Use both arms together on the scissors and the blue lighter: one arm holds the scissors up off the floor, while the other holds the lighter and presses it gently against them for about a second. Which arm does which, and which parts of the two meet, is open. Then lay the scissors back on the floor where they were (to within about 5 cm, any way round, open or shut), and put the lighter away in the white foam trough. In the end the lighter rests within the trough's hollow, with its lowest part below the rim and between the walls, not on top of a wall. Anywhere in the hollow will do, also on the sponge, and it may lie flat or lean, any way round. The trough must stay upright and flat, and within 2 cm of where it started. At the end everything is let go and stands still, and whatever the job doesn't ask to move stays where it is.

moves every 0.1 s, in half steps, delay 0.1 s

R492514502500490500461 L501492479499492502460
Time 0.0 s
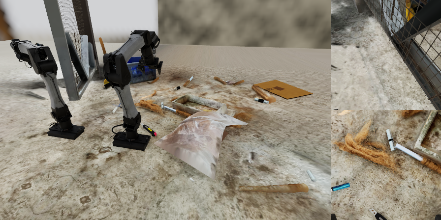C528 R481572506511587548598499479095 L298569546515553583598504480095

R485526504500480500461 L501482456497482503460
R475538507500470500479 L507472430496472507475
R470536510504462499500 L510458413494464510495
R470528512508462498500 L515460414494466508500
R469526514510458499500 L517472413493464506500
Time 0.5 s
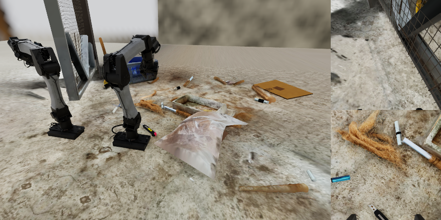C528 R478580505505589545600500490056 L298565537501555584599509492051

R467526517510456499500 L516488411490460501500
R467524517510458499500 L516498417489462499500
R467526517510456499500 L520494416492460500500
R465528515510454499500 L523498413492458502500
R466524513510458499500 L523502420492462500500
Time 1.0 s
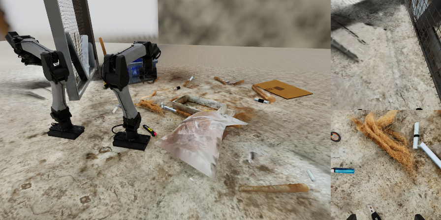C528 R474587506494589545599500513056 L302560521480557580598515514051

R464526513510456499500 L524502417492460502500
R464526513511454501500 L526506417494458502500
R466522511509458502500 L524514426494462500500
R466524511509456502500 L532514426496460501500
R464530511507454502500 L536516425496460501500
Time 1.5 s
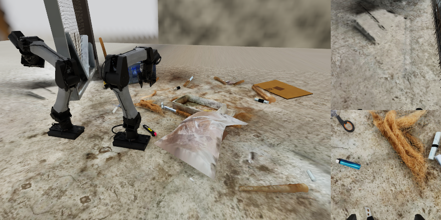C528 R469594507484588544593499536056 L308560506459557571591520537051

R466534511505458503500 L535520429496462501500
R466536511503458503500 L543524433496464501500
R466534511503458505500 L550530439498468501500
R465534509503458505500 L559534439498470501500
R465536507503458505500 L567538449500482500500
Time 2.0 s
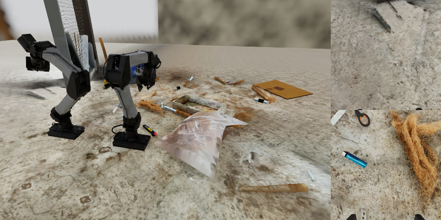C528 R465600508475588540584499554056 L316563494444556561581524553051

R463536508503456505500 L571542457499494498500
R465534507503458505500 L569544464499500496500
R460542506503452505500 L568542474500518494500
R456548505502448506500 L563540482500528494500
R452554504502444506500 L557534489500536492500
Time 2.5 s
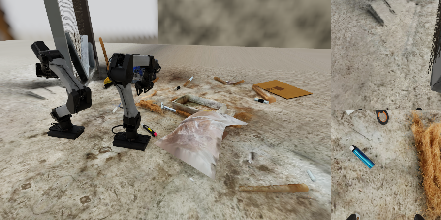C528 R460608510466588532566499575056 L333570488448555565585524547051

R452554504502442508500 L542526487500530492500
R453556502502440508500 L537520490498532492500
R453554502502440508500 L538518494498536494500
R450556498502440508500 L535516493498536494500
R451556496502442508500 L535514493498536494500
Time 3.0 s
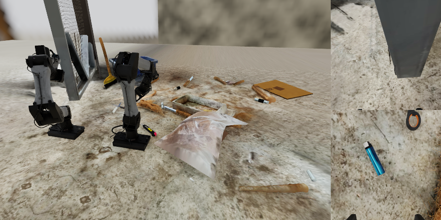C528 R454619512457588518536499593056 L344575489475558578597520516051

R461538494500458508500 L523508492499524496500
R465536493500464508500 L517506494499518496500
R467532494498466509500 L514506496499516498500
R467534492498468507500 L516506498498520499500
R468530490496472507500 L512506497498516499500
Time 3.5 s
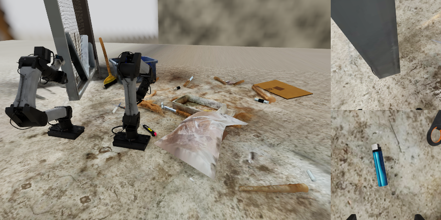C528 R449628513454588507511498599056 L351577489495560580598518493051

R473520492498478507500 L510504499497512497500
R477516490496482507500 L509504504497510497500
R479518489494484508500 L510504506495510497500
R480516489493484506500 L510504508495510497500
R480516489493486506500 L511504510493510498500
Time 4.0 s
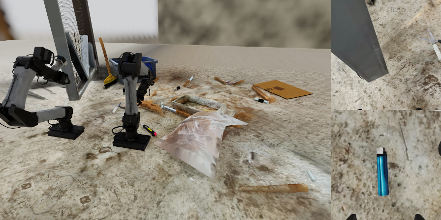C528 R446632513453588502499497600056 L354578489507561579597515479051

R481512490493486506500 L509504510493508498500
R485508491495490505500 L504502507
R487504491495494505500 L498502507
R490500492495496505500 L493500504500494500500
R489498490493496506500 L493500504
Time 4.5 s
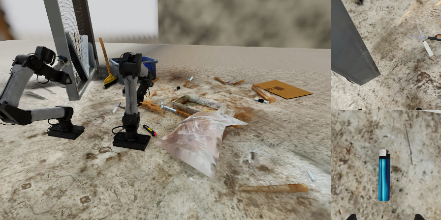C528 R445634513452588500494497600056 L357579490514563576595513471051

R489498488493496506500 L495498503
R489498488493498506500 L495498503
R489498488493498506500 L497498503
R489498488493498506500 L497498503
R489498488493498506500 L497498503
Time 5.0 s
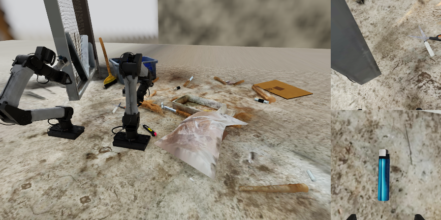C528 R445634513452588500493497600056 L356579490513563576595513473051

R489498488493498506500 L497498503
R489498488493498506500 L497498503
R489498488493498506500 L497498503
R489498490493498504500 L497498503
R492498494495500503500 L497498503
R497498497 L497498503
L497498503
L497498503
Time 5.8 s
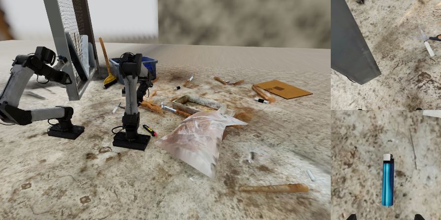C528 R443634512451587497492499600056 L356579490513563576595513473051

L497498503
R492510500499502504500 L497498503
R482522501498502509500 L497498503
R469548500498504515500 L497498503
R460572498499504519500 L497498503
R467562500500506515500 L497498503
R480554509503506510500 L497498503
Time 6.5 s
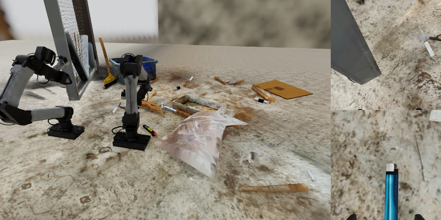C528 R439641510445583494492502600056 L356579490513563576595513473051

R490546517508506506500 L497498503
R495544514505504503500 L497498503
R498542507 L497498503
R498534507 L497498503
R499532502
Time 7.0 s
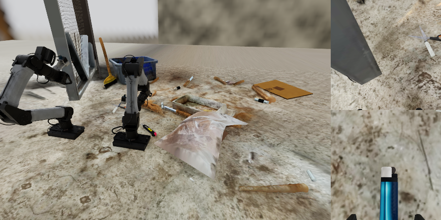C528 R437649511442581495493501600056 L356579490513563576595513473051

R498524501502504501460 L497498503
R499524498502502499460 L495498503
R504524499501502496461 L507500513496506499500
R507522502502502493481 L520502520493512498500
R509522502500500494482 L539506538484516496500
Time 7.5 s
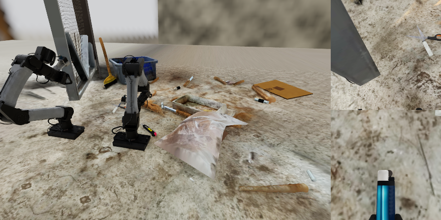C528 R436650511439579496494500600018 L357579490516564575594513468051

R509524502500500494482 L552508550480514495500
R509524502502500491482 L550506551484512494500
R511512501502500491490 L563508550483512492500
R511502501502500491490 L568508548485510491500
R511494501502500491490 L573508549485508491500
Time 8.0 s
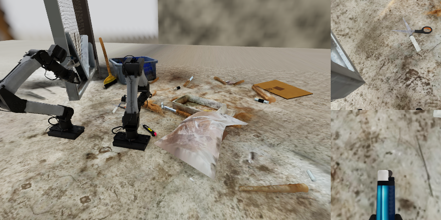C528 R435650512438579497495500600018 L367582498524575562590507457051

R513466501502504493490 L565514560486494493500
R513440503502508493490 L560518563486488495500
R512420505503512495490 L559516559489486497500
R523408510504518499490 L553522561489484497500
R534410512501524502490 L549526562491480496500
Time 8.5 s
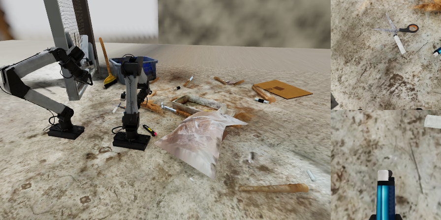C528 R436642512439579499496498600018 L380589508525584549589500455051

R541416508497526505490 L547522560493480496500
R553426513498526509490 L546528558493480498500
R560434517499526511490 L546534558493480498500
R565442518499524511490 L542530557495480497500
R570454521501522510490 L541536553496480499500
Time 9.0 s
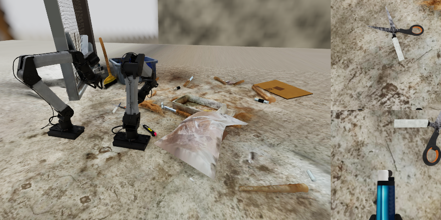C528 R446629517438578510512498599018 L390600518518590539593497464051

R570468523499518511490 L540542552494480500500
R570482521497516511490 L540542550494480500500
R572488523496516509490 L537546548494480502500
R574488524498516509490 L537546546496480501500
R574486524500516508490 L536544544498480501500
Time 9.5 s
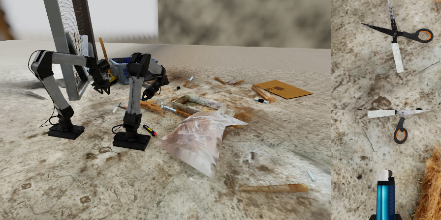C528 R462623523436575518525498597018 L397614526511595531597497475051

R572488523501516510490 L533544541498480501500
R563490519501514510490 L528540538501482502500
R553492515500512508490 L525534533501484502500
R542492512498510509490 L520526528501486502500
R531492508500506506490 L517514525502490501500
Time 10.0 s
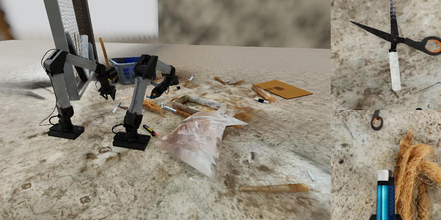C528 R476622529435572525535498594018 L402626530505597525599499484051

R524494504500506506490 L514510521502490501500
R519496501499506504490 L511506518502492501500
R519496501497506505490 L508506516503492503500
R519498503499506504490 L506506515503494503500
R519498503499506504490 L506506515503494503500
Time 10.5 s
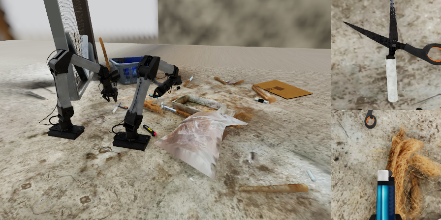C528 R480621531435571527537499593018 L404631532504597524599499488051

R517498502499506504490 L505506513503494503500
R519498503499506504490 L505508513501494504500
R515498502 L503502512
R510500499 L503498510
R505500497 L503492510
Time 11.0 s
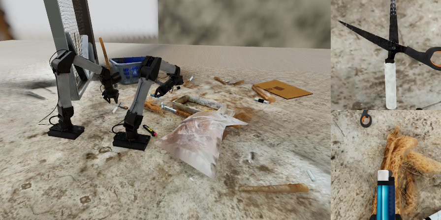C528 R482621532435570528539499592018 L404634533503597523600499491051

R505500497 L503490510
R505500497 L501490510
R505500497 L500490508
R505500497 L499494504
R505500497 L497496503
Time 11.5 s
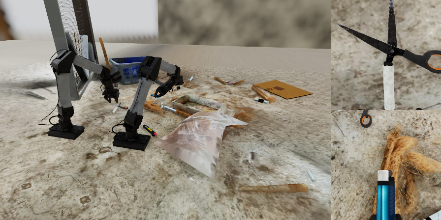C528 R482621532435570528539499592018 L405633534503597524600499491051

R505500497 L497496503
L497496503
L497496503
L497496503
L496498501
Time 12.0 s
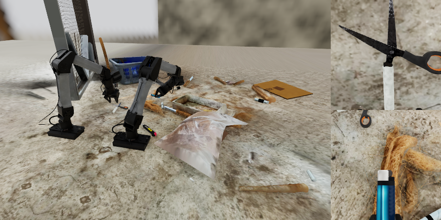C528 R483621531434570529540500592018 L405633534503597525600499491051

hold
L497502497
L497502497
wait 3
L499514498
L499526498
L501556498
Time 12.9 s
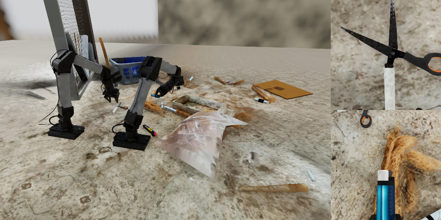C528 R483621531434570529540500592018 L405633535502597525600500492051

L501580496500498500500
L498570494
L499556498
L505542505505498497500
L503540505505500497500
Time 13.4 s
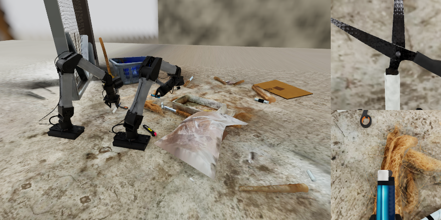C528 R483621531434570529540500592018 L405644534500597523600502492051

L500542500
L497538497
L498532499
L497524497502500499460
L494524493498500501460
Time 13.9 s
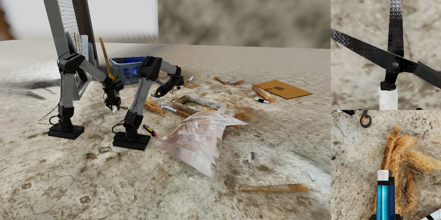C528 R483621531434570529540500592018 L406649535501597526600500493042

L493524489496500501469
L492524486494500502485
L492524486494500502486
L492524486494500502486
L492524486
L492524486
L493522487
L493522487
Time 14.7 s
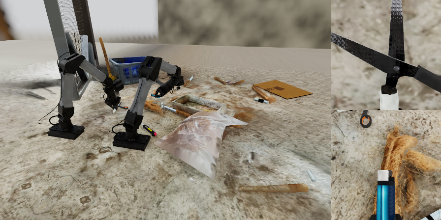C528 R483621531434570529540500592018 L406649536501596527600501493015

L493522487
L494506485
L495488487
L498460486
L508430490496502499490
L512412491
L541402498501508496490
L562402500502510493490
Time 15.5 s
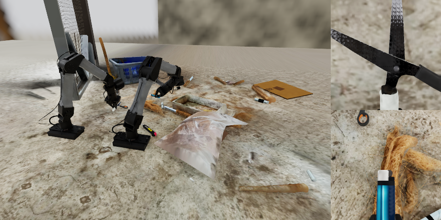C528 R483621531434570529540500592018 L406644534498597524600504492015

L570410498502512493490
L574432497501512496490
L573458494496512499490
L575472493494514502490
L579474494496514501490
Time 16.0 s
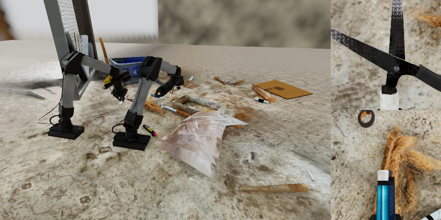C528 R483621531434570529540500592018 L422632536504596526599501483015

L583472495498514499490
L586470498499514498490
L580474498499514498490
L567476497498512499490
L553476497498510499490
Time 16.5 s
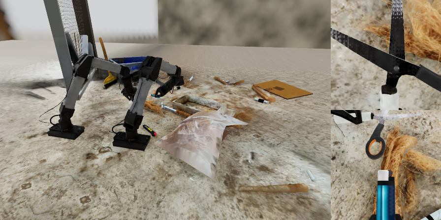C528 R483621531434570529540500592018 L440631536505597525596501473015

L543476497498508499490
L536476497498508499490
L526478495499506498490
L521478494499506498490
L519480495499506498490
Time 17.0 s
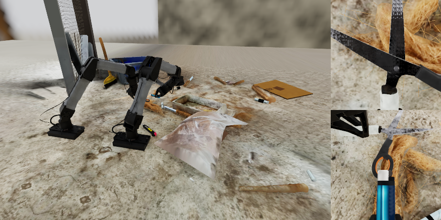C528 R483621531434570529540500592018 L448631536506597524595502470015

L522478498499506496490
L525478500499506496490
L522478498499506496490
L524478498499506496490
L517478495499506498490
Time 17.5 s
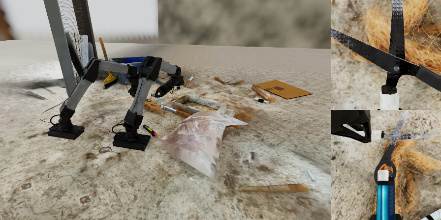C528 R483621531434570529540500592018 L451631536506597524595502469015

L514480496499506496490
L507480496499506496490
L505480497
L503480497
L504480499
L504480499
L504480499
L506480498
L503480497
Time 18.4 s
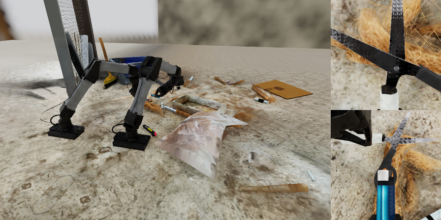C528 R483621531434570529540500592018 L453630536506597524594502467015

L504480499
L504480499
L504480499
L504480499
R499510498 L504480501
R498522494 L504480501
R498542492 L504480501
R498560492 L504480501
R501560498 L504480501
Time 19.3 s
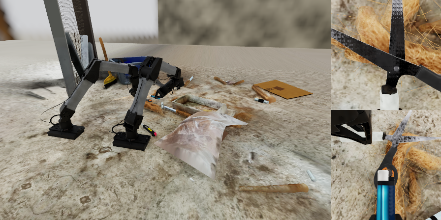C528 R482624530434569528540501591018 L452631536506597523594502466015

R503556503 L504480501
R503538503 L504480501
R503522503 L504480501
R502512501 L505480503
R502510499 L505480503
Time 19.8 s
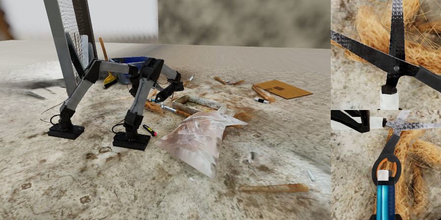C528 R482630530434569528540501591018 L452631535506597523594502466015

R502508499 L505480503
R502508499 L506482500
R501508498 L506482500
R501508498 L505482503
R501508498 L505484503
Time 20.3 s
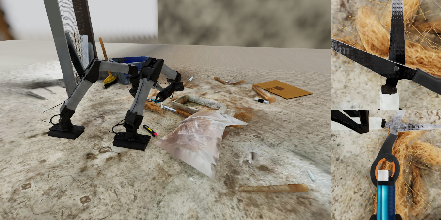C528 R482630531433569529541501591018 L452630535506597523594502466015

R501508498 L505484503
R501492498 L506484500
R503476497 L504484501
R518450499498506494490 L505484503
R533426502497514495490 L505484503
R533428500495516495490 L505484503
R549442498490528494490 L486488502503496497490
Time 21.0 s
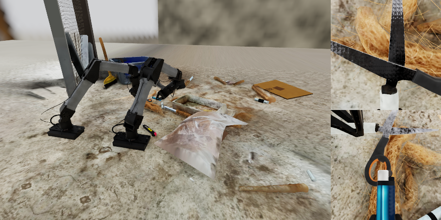C528 R486625532435569532543499590018 L453630535507597522594501466015

R561456497486536493490 L469490502501494498490
R551466497488530493490 L469490500501494498490
R556472500489532490490 L452488504503490497490
R557478504489534490490 L432490509505486495490
R555480506491532488490 L426494509505484495490
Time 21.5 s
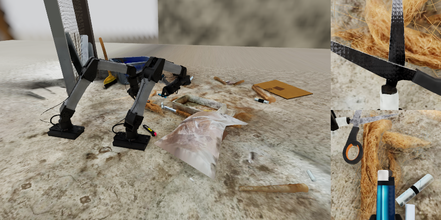C528 R495621533441571538558504582018 L449631534506597522594502466015

R567480510492536486490 L423492514505482495490
R569482511492538486490 L428494517506482492490
R568482513492536486490 L429498512507482494490
R572480514492538486490 L422502510505482495490
R576480515492540486490 L418504511505482495490
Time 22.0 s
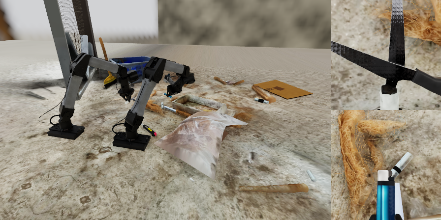C528 R506620534453576545575508566018 L431632534503598522597503475015

R571486512492538486490 L422504510507482494490
R573492512490538486490 L424512509507482494490
R576494513491540488490 L426518509507484494490
R574494516491538488490 L430522508505486497490
R580500514489542488490 L438540510505486497490
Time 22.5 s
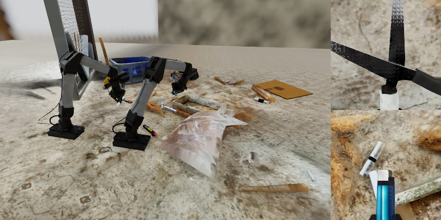C528 R517617535466580549587507548018 L414635534501597522599502486015

R586504513489544488490 L449554509505490497490
R575504511489540488490 L463554508505492497490
R586506513489544488490 L480552509505496497490
R597506514488548487490 L497550511507498494490
R603524517488550487490 L501546510505498495490
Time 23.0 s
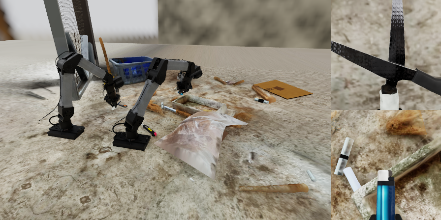C528 R529618537480585550596507526018 L406643534500597523600502492015

R605540514488550487490 L495548505
R590542512491542488490 L494542502
R577554511495534487490 L492530500500498500530
R567560512496526486490 L491524498499498502530
R561566513498522486490 L489520497499498502524
